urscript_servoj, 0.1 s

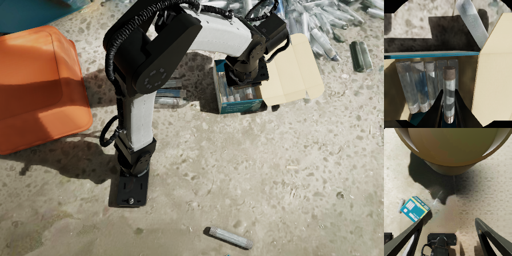R joints -12 78 97 -84 -6 -12, 277 -273 307, 44 0 -90, 1 -100 0, 94. L joints 38 102 61 -34 -3 -59, 282 463 40, 18 21 -96, 97 12 21, 19. Camera 145 1 750, -1 42 -91, 100 3 0
servoj([-0.2139, 1.3595, 1.6973, -1.4635, -0.0972, -0.2055]) # right
rq_move(0) # right
servoj([0.6709, 1.7864, 1.0726, -0.5867, -0.0498, -1.0384]) # left
rq_move(203) # left

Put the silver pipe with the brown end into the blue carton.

servoj([0.6671, 1.7817, 1.0667, -0.5652, -0.0853, -1.0601]) # left
rq_move(236) # left
